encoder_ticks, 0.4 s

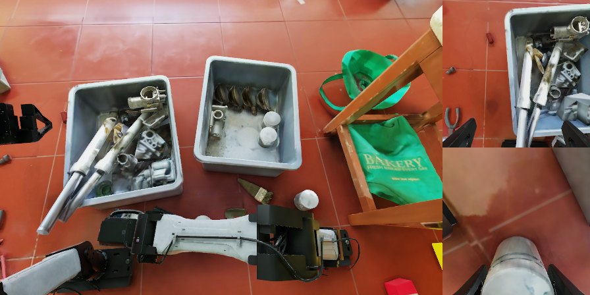R joints 82 126 96 -50 4 19, 73 145 36, 8 16 -98, 89 -45 0, 69. L joints 14 77 97 -85 7 10, 272 357 310, 43 -1 -90, 3 -100 2, 95. Camera 40 -2 719, 38 -7 -92, -8 -100 5
2986,3486,3145,1479,2089,2260,69,2207,2928,3147,1085,2123,2166,95

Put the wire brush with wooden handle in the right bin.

2979,3360,3232,1297,2118,2247,70,2207,2928,3147,1085,2123,2166,95
